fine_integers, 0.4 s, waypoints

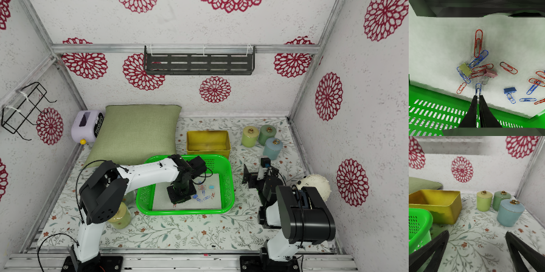R 352 -299 116, 98 8 -17, 8 -100 0, 93. L 237 8 33, -2 2 -100, 38 -92 -3, 6. Camera -143 -77 861, 67 0 -75, 0 -100 1
35193,-29881,11607,-23655,-920,-19898,9340,23743,759,3325,-30537,-6119,259,611

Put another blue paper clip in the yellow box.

35194,-29879,11608,-23655,-920,-19898,9340,24743,-42,11925,-30863,-6182,20,0
